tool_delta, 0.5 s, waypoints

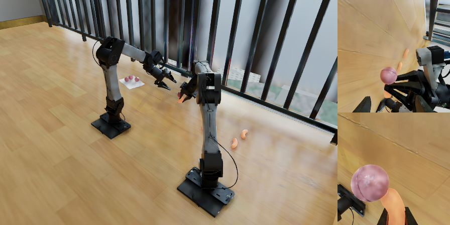R 83 682 1077, -46 88 14, 81 48 -34, 20. L 26 635 1162, 79 53 -30, 57 -82 5, 55. Camera 788, 1 58 81, 100 -1 0

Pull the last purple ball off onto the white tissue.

R501497490502502500480 L489498505498496497501
